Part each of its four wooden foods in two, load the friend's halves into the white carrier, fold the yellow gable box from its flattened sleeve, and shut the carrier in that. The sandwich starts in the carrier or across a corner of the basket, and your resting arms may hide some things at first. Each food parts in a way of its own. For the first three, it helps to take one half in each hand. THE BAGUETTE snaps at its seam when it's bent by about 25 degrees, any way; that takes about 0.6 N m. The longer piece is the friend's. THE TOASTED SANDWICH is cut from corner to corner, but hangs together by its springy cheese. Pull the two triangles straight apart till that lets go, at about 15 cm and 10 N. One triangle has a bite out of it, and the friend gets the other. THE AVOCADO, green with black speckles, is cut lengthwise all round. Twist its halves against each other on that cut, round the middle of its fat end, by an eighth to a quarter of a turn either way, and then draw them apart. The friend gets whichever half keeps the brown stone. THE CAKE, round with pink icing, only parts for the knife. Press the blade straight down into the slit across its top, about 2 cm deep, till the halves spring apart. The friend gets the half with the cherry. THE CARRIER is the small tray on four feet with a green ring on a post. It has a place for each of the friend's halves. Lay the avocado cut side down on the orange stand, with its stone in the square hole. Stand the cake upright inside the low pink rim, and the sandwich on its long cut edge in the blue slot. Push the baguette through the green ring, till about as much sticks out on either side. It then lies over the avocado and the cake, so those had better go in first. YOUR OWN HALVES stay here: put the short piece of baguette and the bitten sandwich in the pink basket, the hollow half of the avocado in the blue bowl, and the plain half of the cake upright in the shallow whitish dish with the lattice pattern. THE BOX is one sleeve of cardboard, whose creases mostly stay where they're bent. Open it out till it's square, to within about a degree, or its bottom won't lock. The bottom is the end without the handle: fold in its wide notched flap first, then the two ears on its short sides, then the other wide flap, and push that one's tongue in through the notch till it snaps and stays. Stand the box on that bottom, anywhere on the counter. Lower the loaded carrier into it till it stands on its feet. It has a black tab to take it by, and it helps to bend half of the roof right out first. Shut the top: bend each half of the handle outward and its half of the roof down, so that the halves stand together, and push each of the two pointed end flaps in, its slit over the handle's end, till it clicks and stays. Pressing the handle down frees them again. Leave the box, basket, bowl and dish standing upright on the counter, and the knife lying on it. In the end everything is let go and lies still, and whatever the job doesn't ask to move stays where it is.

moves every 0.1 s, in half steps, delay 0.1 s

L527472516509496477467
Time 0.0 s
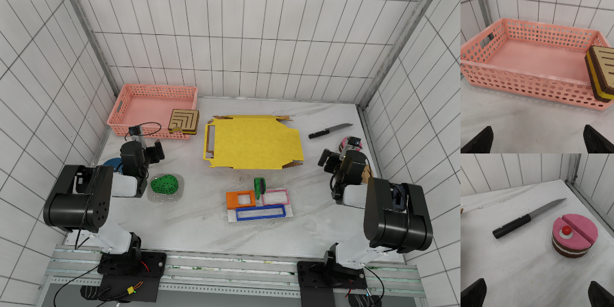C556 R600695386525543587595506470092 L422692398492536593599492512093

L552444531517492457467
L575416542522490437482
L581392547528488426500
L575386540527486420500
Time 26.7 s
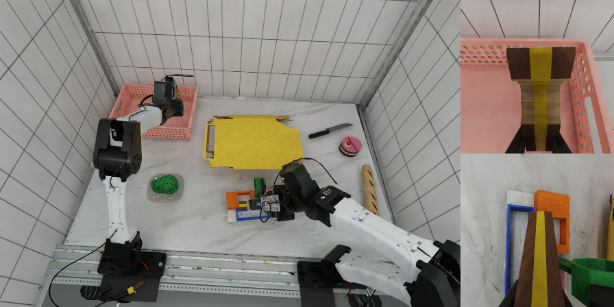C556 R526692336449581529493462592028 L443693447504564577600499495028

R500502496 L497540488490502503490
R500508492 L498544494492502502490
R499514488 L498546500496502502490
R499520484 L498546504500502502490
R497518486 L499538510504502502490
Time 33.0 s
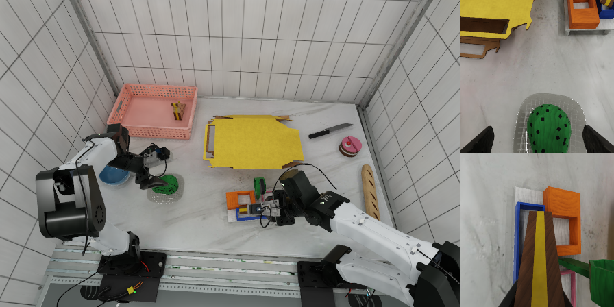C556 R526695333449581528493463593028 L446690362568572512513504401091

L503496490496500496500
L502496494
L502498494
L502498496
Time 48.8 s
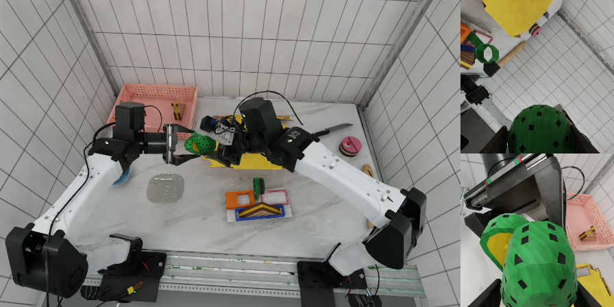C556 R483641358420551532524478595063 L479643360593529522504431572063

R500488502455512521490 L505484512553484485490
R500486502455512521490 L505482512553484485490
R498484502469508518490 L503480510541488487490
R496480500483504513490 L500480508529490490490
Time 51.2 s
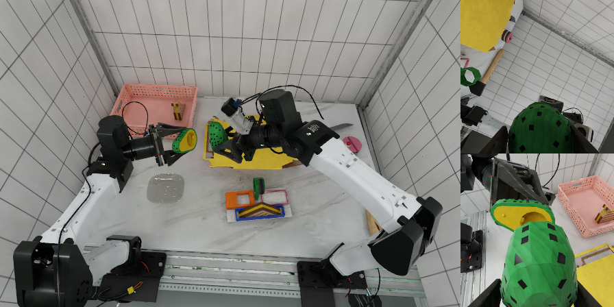C556 R492637357418550526535509593063 L470642364594510534492413548063

R513498485 L494516506502494502490
R513498485 L494514508502494502490
R513498485 L494508508504494502490
R513498483 L494508508504494502490
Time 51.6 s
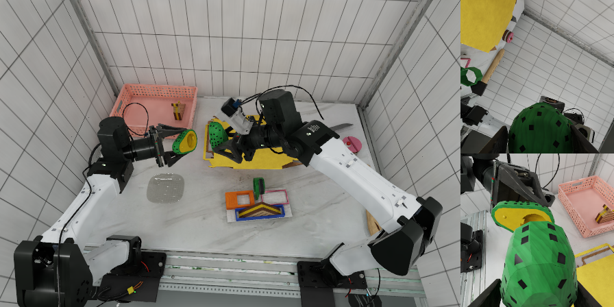C556 R492637357417550526535509593063 L470643364594510534492413549063

R511498485 L494508508504494502490
R507496490 L494508508504494502490
R504500494 L494508508502494502490
R504502496 L494508508502494502490
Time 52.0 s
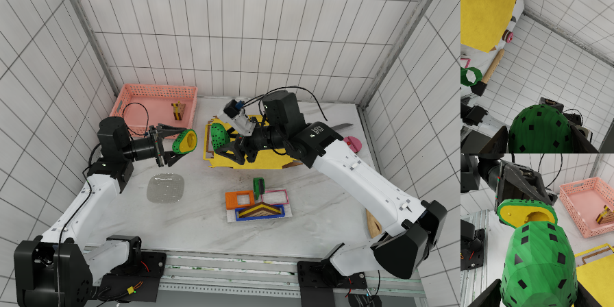C556 R493636356417550525533508594063 L470643364594510534492413549063

R504502496 L494510508502494502490
R504502496 L494508508502494502490
R504502498 L494508508502494502490
R504502498 L494508508502494502490
R504502498 L494508508502494502490
R504502496 L494508508502494502490
R502502496 L494508506502494502490
R502502496 L494508506502494502490
R502502496 L496504506
R502502496 L498500504
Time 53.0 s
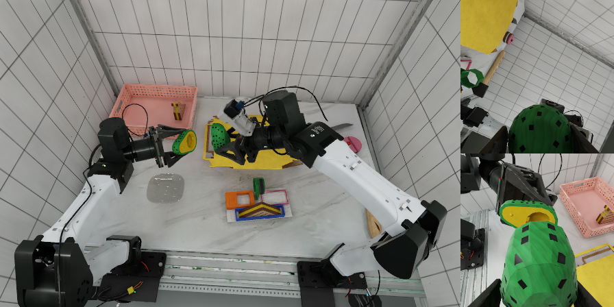C556 R493636356417550525533508594063 L470644364593511535492413549063

R502502496 L498498504
L498500504
hold
hold
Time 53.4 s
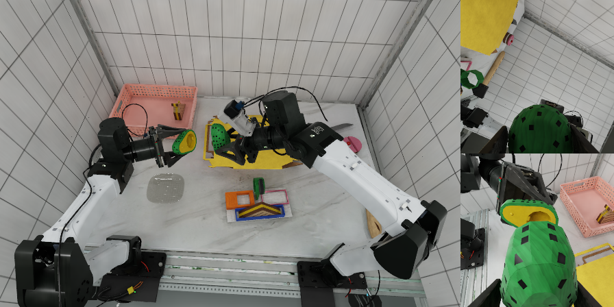C556 R493637356417550525533508594063 L470644365593511535492413549063

hold
hold
hold
hold
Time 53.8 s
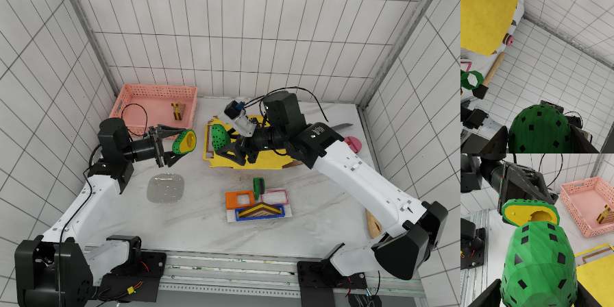C556 R493637355417550525533508594063 L470645365593511536492413548063

hold
hold
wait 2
R494548506495500476490 L478518531511482513490
R487596511487500453490 L454536565520462527490
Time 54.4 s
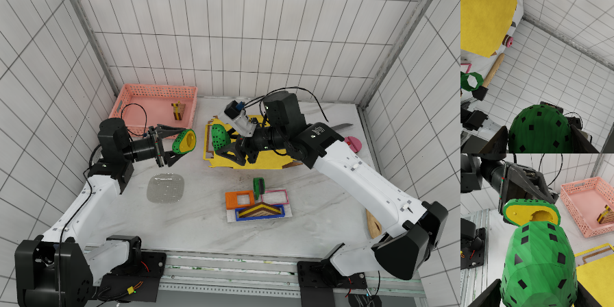C556 R494637355417550525533508594063 L469645366592511537491412547063

R489634511486498431490 L429556588523448543490
R492654506485496417490 L414572597521442553490
R514650493489490413490 L401578590518442561490
R529636488491486410490 L393574583516444567490
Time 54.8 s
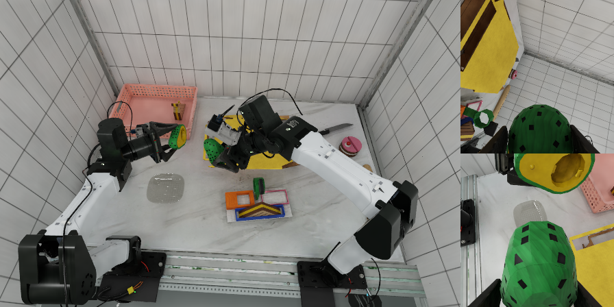C556 R490655355435574517531506595063 L460652377578522559499407536063

R543620481495482412490 L386570569512448573490
R551612477495478410490 L381568559509452578490
R558604470495472410490 L375566548505458582490
R562594470493468410490 L370560538501462584490
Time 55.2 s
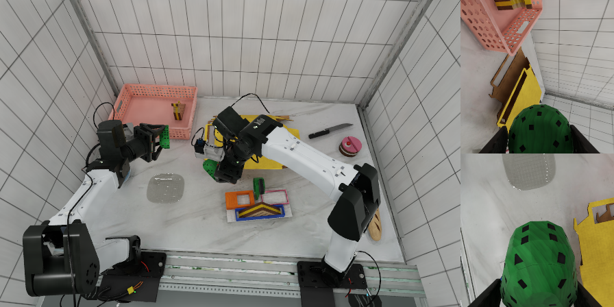C556 R493672352467594509522498597063 L444665386550540577522408534063

R570582470493464410490 L367556524493466587490
R578572469491460410490 L369550514487470587490
R587570477491466424490 L370546502481474587490
R591568482492470436490 L367544492475476586490
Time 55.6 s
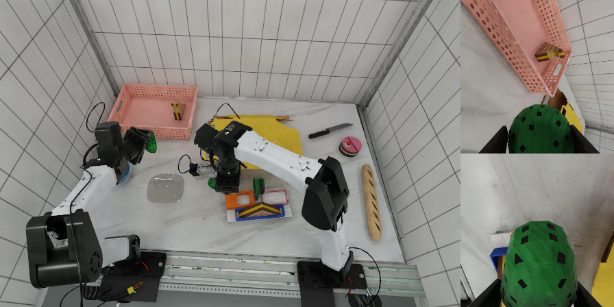C556 R499684348502600504504496600063 L426676389517556581550424542063

R585560489495480454490 L368540478469480586490
R574554492496486466490 L370536470463482584490
R548532497499492478490 L375530459459484583490
R528510504501496486490 L379528453453486581490
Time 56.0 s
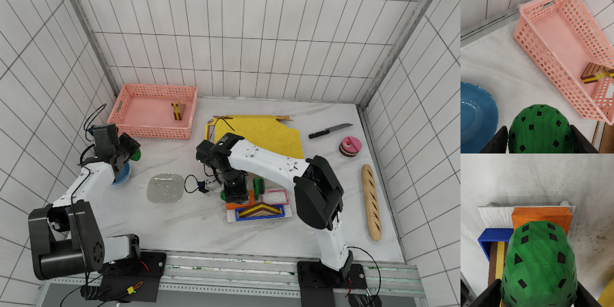C556 R508694345521598501493501600063 L408684386485567572570456556063

R518496507503498490490 L397538454456490569490
R518494503501498490490 L411548459459492557490
R520494501501498490490 L442550471472494538490
R520494501499498490490 L465552480483496523490
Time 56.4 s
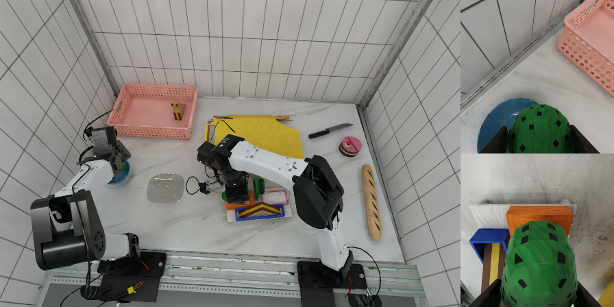C556 R508695346521598502492500600063 L394690380460571558576490564063

R520494499499498490490 L481542489493496514490
R522492499499498488490 L486532499499496510490
R522494499499500488490 L488528505500496506490
R522494499499500488490 L490530505500496506490
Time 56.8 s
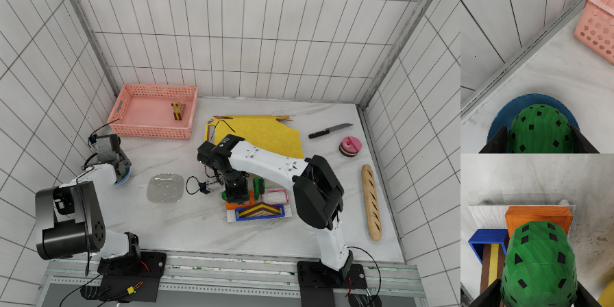C556 R508695346521598502492500600063 L392698378456572553576499565063

R522492499499500488490 L492532504
R522492499499500488490 L492534500
R522492499499500488490 L492522500
R522492499499500488490 L494510500
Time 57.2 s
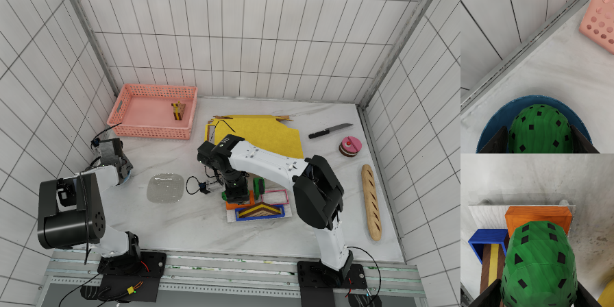C556 R508695346521598502492500600063 L391703378455572553576500565063

R522492499499500488490 L494500502
R520494497499500490490 L494502500
R514494497500500492490 L494504498
R508496500 L496504496
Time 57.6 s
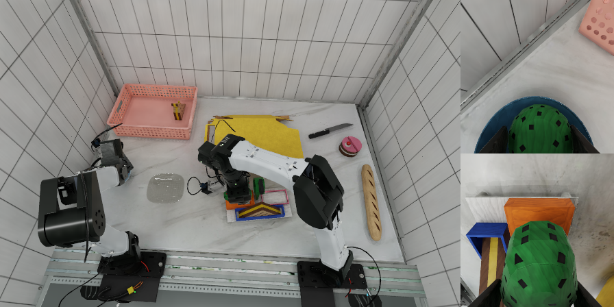C556 R510695346524597502492500600063 L391704379455571554576499565063

R504498500 L496506496
L496506496
L494506496
L494506496
L494506496
L496506496
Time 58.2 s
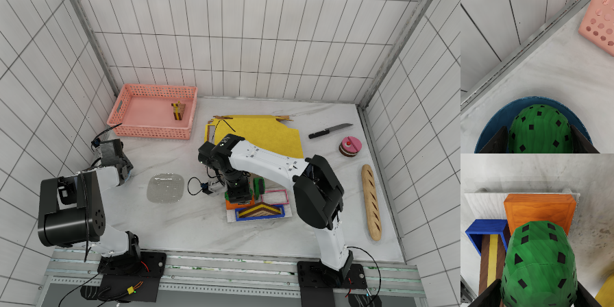C556 R511694346525597502492500600063 L391703379455571554576499565063

L496506496
L496504496
L496502496
L496502496
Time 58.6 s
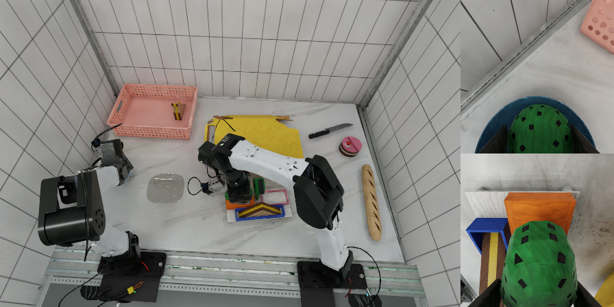C556 R511694346525597502492500600063 L391704379454571554576500565063

L498502496
L498502498
L498502496
L496502496
L496502496
L498502496
L498502498
L498502498
L498502496
L498502496498498500514
L496502496498498500512
L496502496498498500511
hold
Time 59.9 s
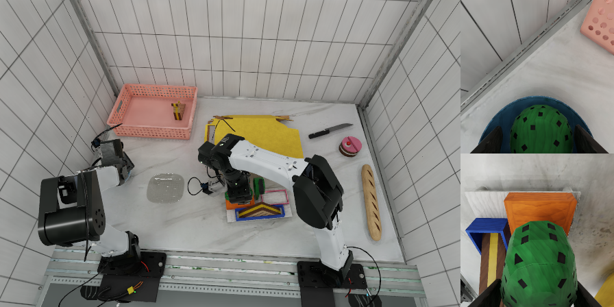C556 R511694346526597502492500600063 L391704379454571554576500565074

hold
hold
R504506500 L500478498
R508514500 L500452498
R508520502 L504418504496508500500
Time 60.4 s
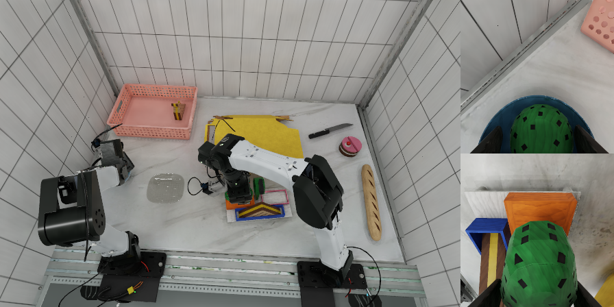C556 R511694346526597502492500600063 L391704378454571553576500565074

R510528501 L509390511494518498500
R510528501 L521414513484538497500
R508530502 L535456508474556494500
R504530502 L548494499467570492500
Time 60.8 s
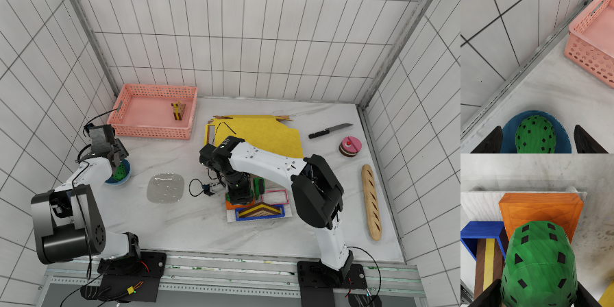C556 R512698346526597502492500600063 L390687383457570558581501559074

R502530502 L556504501467578492500
R502524502 L561490508475582491500
R504520502 L561480514483586491500
R504514500 L563472510491588491500
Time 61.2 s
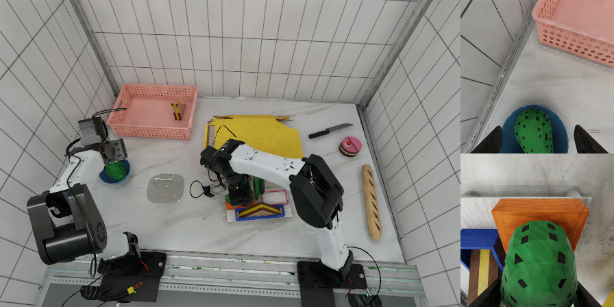C556 R512700346525597502492500600063 L395685384477578559595506529074

R506512500 L566470506495588490500
R506512498 L566466504501582490500
R508512498 L564464502503576490500
R508512498 L554470501505560490500
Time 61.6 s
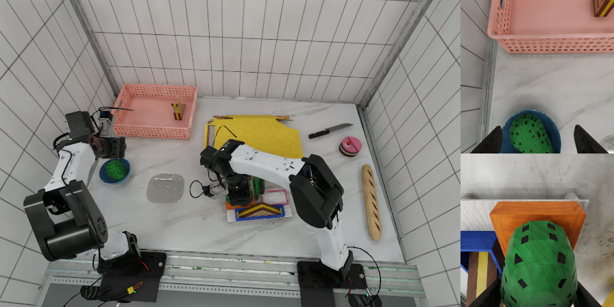C556 R511700347525597503492499600063 L401681385501579561600505492074

R508512498 L546474497505548490500
R508512498 L536484496503532490500
R508512498 L528488496501522490500
R506510500 L522490499501514490500
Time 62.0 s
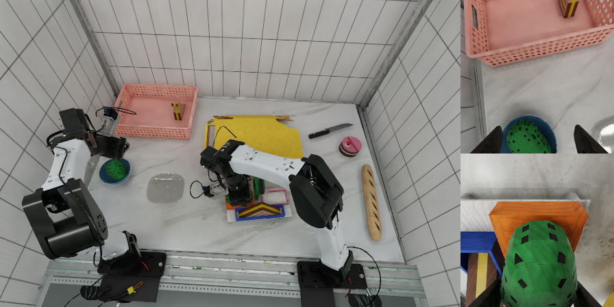C556 R512701346525597502492499600063 L405678385514578562596505473074

R504506500 L518490501501510490500
R504506500 L516488501501506490500
R504506500 L514490501501506490500
R504506500 L514490501500504492500
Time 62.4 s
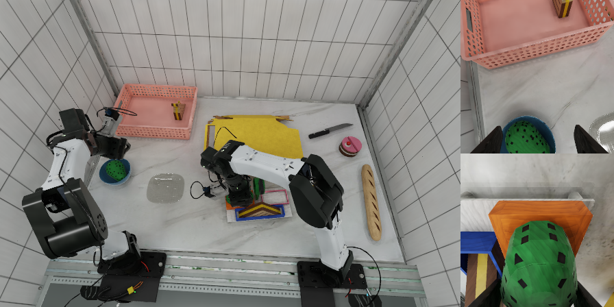C556 R512701346525597502492500600063 L406678385516577561595504470074

R504506500 L512490501500504492500
R504506500 L512490501500504492500
R504506500 L512490501500504492500
R504506500 L512490501502504492500
R504506500 L512490501502504492500
R504506500 L512490501502504492500
R504506500 L512490501502504492500
R504506500 L512490501502504492500
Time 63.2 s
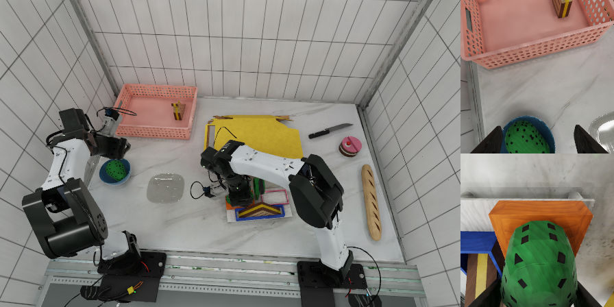C556 R512701346525597502492500600063 L406678385516577561595504470074

R504506500 L512490501500504492500
R504506500 L508492502500502494500
R502506500 L504496500
R504506500 L504502498
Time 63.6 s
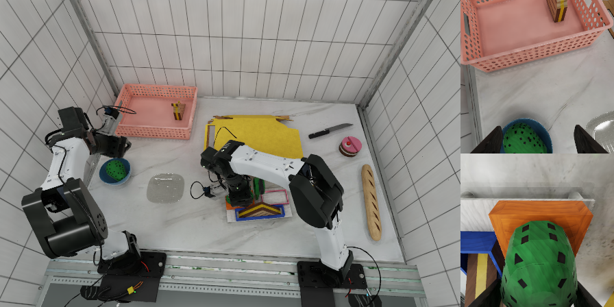C556 R512701346525597502492500600063 L407676385519576562595502468074

R504504500 L504502498
R504506500
R504506500
R504504500500500500514
R504506500500500500510
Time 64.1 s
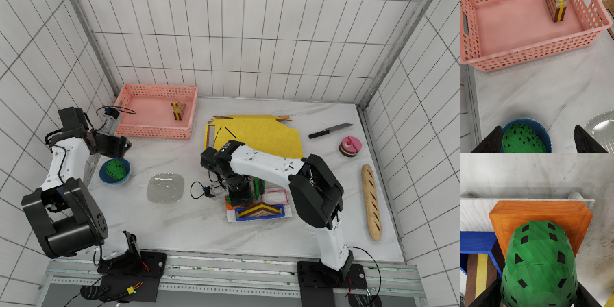C556 R512701346525597502492500600063 L407676385519577561595502468074

R504506500500500500509
hold
R498496498
R498496498
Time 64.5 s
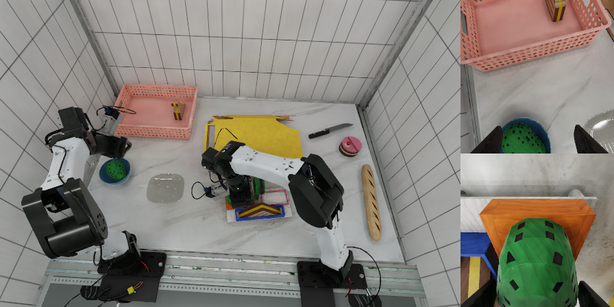C556 R513702347526597503492499600073 L407676385520577561595501468074

R490472497
R484448497
R479414513504510502500
R478394531510524501500
R499414554518546501500
R522442569522564497500
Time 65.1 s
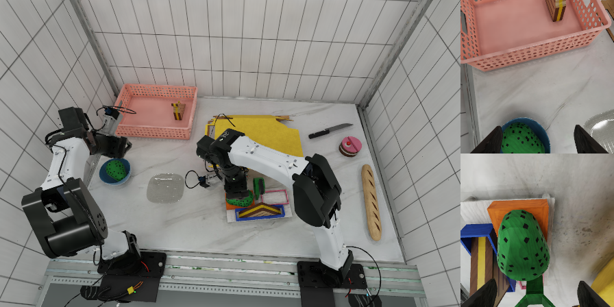C556 R507690352521597507497494600073 L407677385520577561595501468074

R549468583524576497500
R554476593528582496500
R554474593534582500477
R550470593536582504477
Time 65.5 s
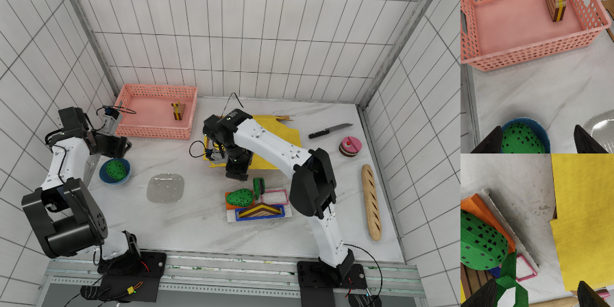C556 R513685365525596510531482593068 L407676385520577561595501468074

R554470593538582506488
R558472595540582506500
R564476592540584506500
R568478590540584506500
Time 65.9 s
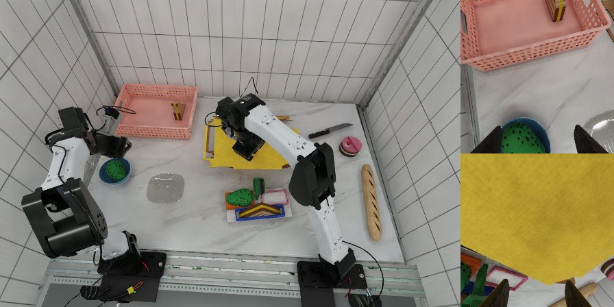C556 R522682380528595517565469569051 L407676385520577561595501468074

R573480588542582505500
R577482585542582505500
R583484583544582505500
R585486585547582507500
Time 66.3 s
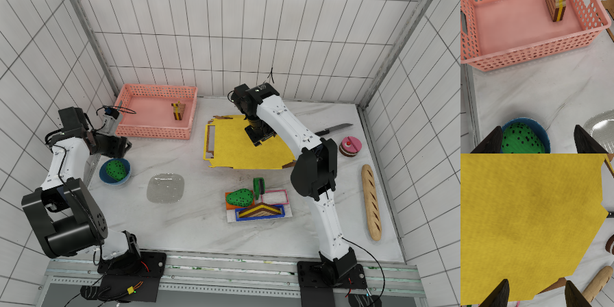C556 R535681394533592521587462532051 L407676385520577561595501468074

R591492581549582507500
R593494583551582507500
R597498582553582507500
R601502584555582507500
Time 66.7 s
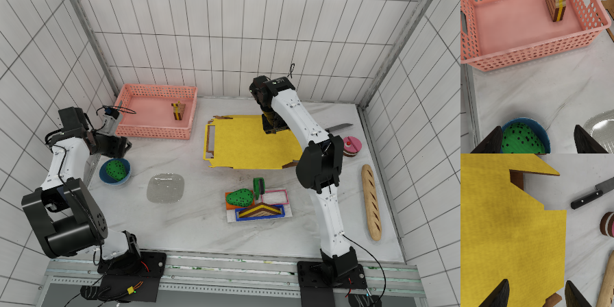C556 R550681404540589522592461489051 L407676385520577561595501468074

R609510580554582505500
R613514577554582505500
R619518573556580503500
R623520571558580502500
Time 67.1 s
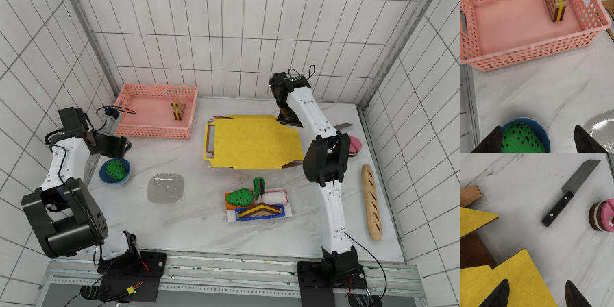C556 R569686413547586521579469448051 L407676385520577561595501468074

R626522562560580500500
R630530556558580498500
R615538547552570499500
R598544538546560497500
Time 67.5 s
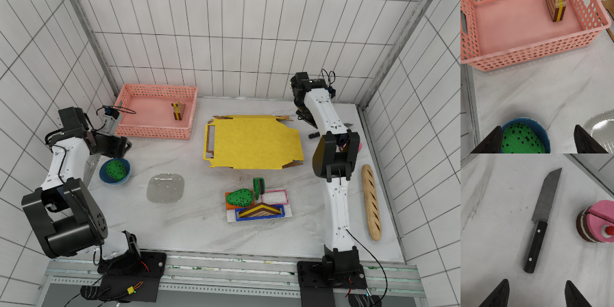C556 R589692420554581520553485416051 L407676385520577561595501468074

R560538530536540496500
R528534526528524494500
R509520523522514495500
R499506522518508495500
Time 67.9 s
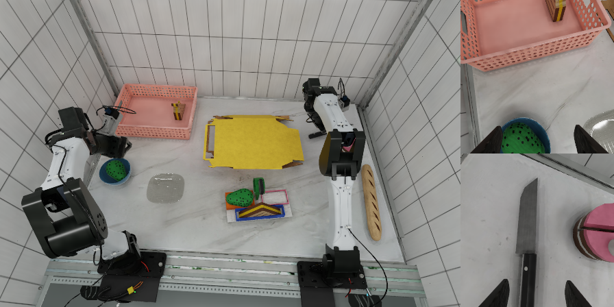C556 R600700422558579517535495406051 L407676385520577561595501468074

R499490522516506495500
R499486518514504495500
R499486514512504493500
R499488514510504493500
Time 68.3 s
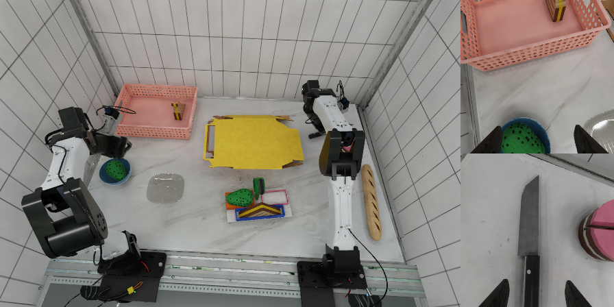C556 R600701423558579519534498406051 L407676385520577561595501468074

R499488512510504493500
R499486512510504495500
R499488512510504495500
R499488512510502495500
R499488512510502495500
R499488512508502496500
R499482512510502495500
